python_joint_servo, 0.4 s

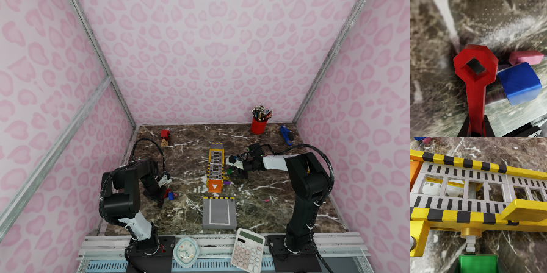R joints 16 112 58 -12 -45 -57, 342 -73 31, 8 77 -63, 99 -11 -1, 37. L joints 7 96 50 -62 11 30, 189 292 20, -29 -22 -93, -31 -90 31, 12. Camera -122 59 876, 65 1 -76, -1 -100 -2
right.servo_j([0.285, 1.950, 1.015, -0.202, -0.794, -0.988])
right.gripper.move(0.037)
left.servo_j([0.117, 1.682, 0.871, -1.076, 0.189, 0.520])
left.gripper.move(0.012)

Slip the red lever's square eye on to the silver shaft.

right.gripper.move(0.025)
left.servo_j([0.120, 1.627, 0.927, -1.178, 0.190, 0.519])
left.gripper.move(0.000)
